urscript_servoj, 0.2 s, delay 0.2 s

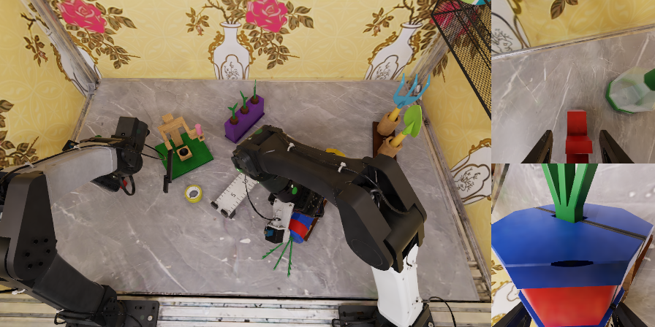R joints 44 123 94 -92 17 -102, 242 -140 84, -14 -55 -82, 44 71 -55, 71. L joints -5 102 58 -34 -45 -76, 341 396 73, 20 69 -69, 97 -25 3, 45. Camera 10 -9 726, 49 3 -87, 2 -100 -2
servoj([0.7645, 2.1510, 1.6463, -1.6020, 0.3013, -1.7865]) # right
rq_move(53) # right
servoj([-0.0918, 1.7865, 1.0146, -0.5983, -0.7784, -1.3290]) # left
rq_move(126) # left

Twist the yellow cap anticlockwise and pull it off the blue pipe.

servoj([0.7757, 2.0575, 1.7066, -1.5738, 0.2629, -1.7317]) # right
rq_move(52) # right
servoj([-0.0929, 1.7869, 1.0111, -0.6227, -0.7855, -1.3313]) # left
rq_move(125) # left
